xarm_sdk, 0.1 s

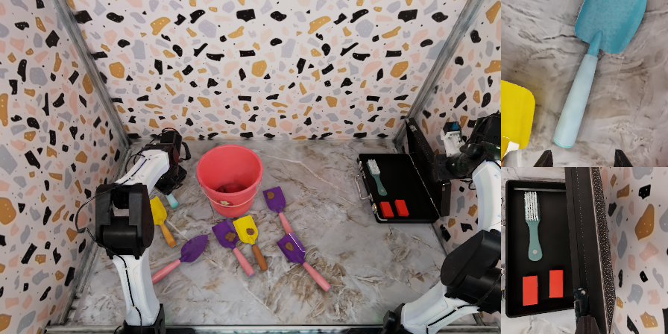R 390 -495 258, 57 -23 -79, -9 -97 22, 0. L 451 332 93, 26 22 -94, 81 -59 9, 39. Camera -132 58 876, 65 0 -76, 0 -100 0
right.set_servo_cartesian([389.6, -495.0, 258.5, 164.8, -34.8, 3.6])
right.set_gripper_position(0)
left.set_servo_cartesian([451.0, 332.1, 92.9, 174.4, -19.2, 55.8])
left.set_gripper_position(359)

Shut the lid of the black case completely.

right.set_servo_cartesian([384.7, -516.9, 275.7, 163.6, -39.3, 5.7])
left.set_servo_cartesian([450.9, 332.2, 93.0, 174.5, -19.2, 55.8])
left.set_gripper_position(365)
